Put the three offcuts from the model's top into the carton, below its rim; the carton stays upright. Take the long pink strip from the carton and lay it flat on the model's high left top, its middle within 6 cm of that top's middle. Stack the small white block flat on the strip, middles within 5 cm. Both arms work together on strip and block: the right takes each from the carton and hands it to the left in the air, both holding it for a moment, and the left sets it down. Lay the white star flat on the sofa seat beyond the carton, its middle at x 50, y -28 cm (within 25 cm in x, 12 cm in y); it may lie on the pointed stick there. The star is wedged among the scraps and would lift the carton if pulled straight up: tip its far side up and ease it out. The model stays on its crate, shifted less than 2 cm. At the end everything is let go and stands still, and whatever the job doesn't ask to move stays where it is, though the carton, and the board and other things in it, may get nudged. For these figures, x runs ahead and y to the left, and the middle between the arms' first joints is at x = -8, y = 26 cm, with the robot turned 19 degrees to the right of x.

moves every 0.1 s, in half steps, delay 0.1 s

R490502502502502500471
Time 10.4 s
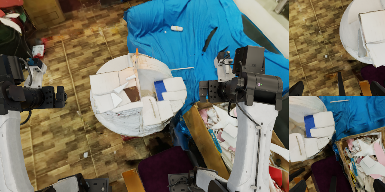C563 R558643327497590543600501506094 L421645321499590545600498506094

R479504507502504501471
R445510511505500503485
R417514516507498504500
R381522517508492506500
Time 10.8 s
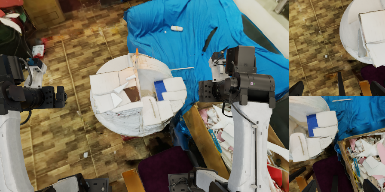C563 R552645328495591541600502508066 L421645321499590545600498506094

R361522519510490508500
R349526520511488510500
R345528521511488510500
R344532526509486510500
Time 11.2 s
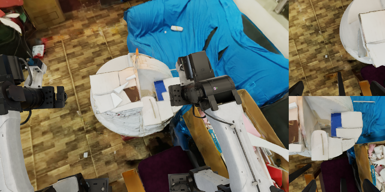C563 R527650328486590541597505523066 L421645321499590545600498506094

R340538528506486509500
R340540527506484509500
R337540523506482509500
R346532527506482509500
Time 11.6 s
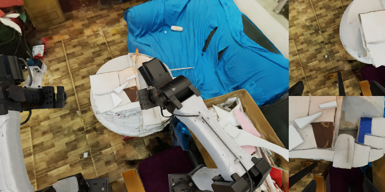C563 R501658329478590537593508537066 L421645321499590545600498506094

R354522533506482509500
R378506542508486508500
R399500541508488508500
R430494533506492507500
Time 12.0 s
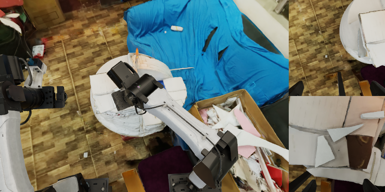C563 R479665332473590533588509547066 L421645321499590545600498506094

R450494524505494505500
R470492513503496505500
R479492507
R484492504
